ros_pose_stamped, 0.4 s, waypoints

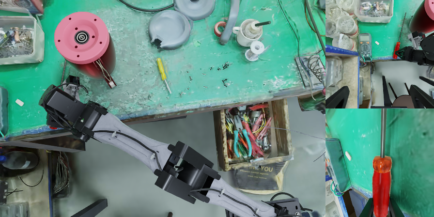R 351 256 26, 18 64 -74, -13 -73 -67, 23. L 273 358 320, 49 2 -87, 1 -100 -2, 92. Camera 183 -41 801, 20 -2 -98, -11 -99 0
right_pose: {position: {x: 0.3513, y: 0.2563, z: 0.0261}, orientation: {x: -0.929, y: 0.094, z: -0.063, w: 0.352}}
right_gripper: {position: 0.0231}
left_pose: {position: {x: 0.2731, y: 0.3577, z: 0.3201}, orientation: {x: -0.968, y: -0.002, z: -0.252, w: 0.011}}
left_gripper: {position: 0.0920}

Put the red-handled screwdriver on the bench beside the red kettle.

right_pose: {position: {x: 0.3492, y: 0.2576, z: 0.0251}, orientation: {x: -0.929, y: 0.089, z: -0.055, w: 0.356}}
right_gripper: {position: 0.0000}
left_pose: {position: {x: 0.2731, y: 0.3577, z: 0.3202}, orientation: {x: -0.968, y: -0.002, z: -0.252, w: 0.011}}
